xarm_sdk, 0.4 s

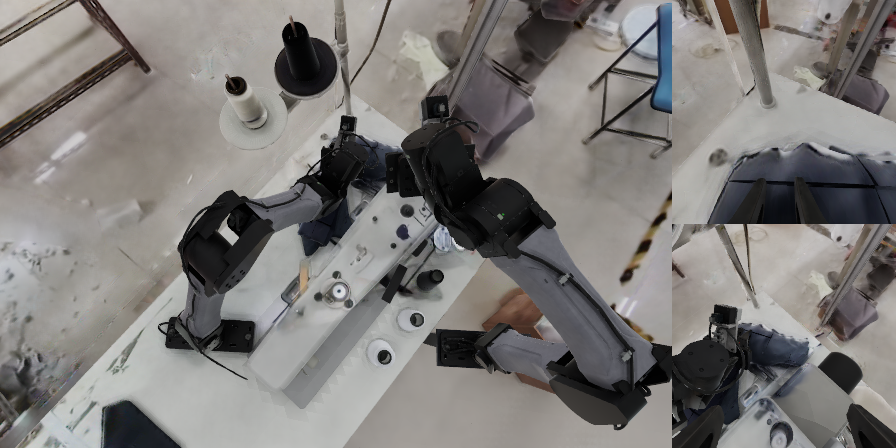R 327 -110 306, 70 10 -71, 14 -99 1, 90. L 467 17 56, 83 -13 -54, -14 -99 1, 22. Camera 48 5 890, 25 4 -97, 5 -100 -2
right.set_servo_cartesian([326.5, -110.0, 305.6, 179.3, -45.1, 8.8])
right.set_gripper_position(827)
left.set_servo_cartesian([466.9, 16.7, 56.2, 179.1, -57.4, -7.5])
left.set_gripper_position(207)

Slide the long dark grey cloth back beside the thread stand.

right.set_servo_cartesian([326.7, -109.8, 305.5, 179.2, -45.0, 8.7])
right.set_gripper_position(829)
left.set_servo_cartesian([465.7, 19.1, 54.6, 180.2, -56.5, -8.1])
left.set_gripper_position(195)
